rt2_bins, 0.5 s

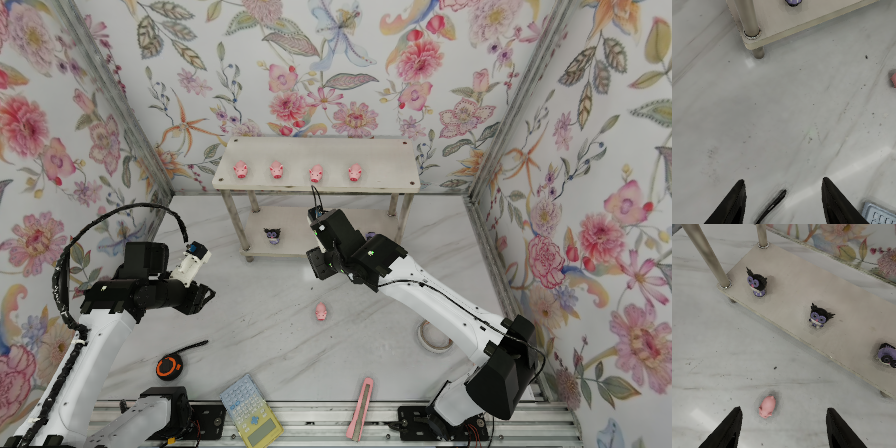R 311 -29 245, 59 33 -74, 50 -86 2, 59. L 249 267 177, 50 -25 -83, -43 -90 1, 55. Camera -125 -57 876, 64 0 -77, 0 -100 0

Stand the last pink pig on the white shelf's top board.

0 109 138 83 127 125 103 94 128 128 128 128 128 128 104
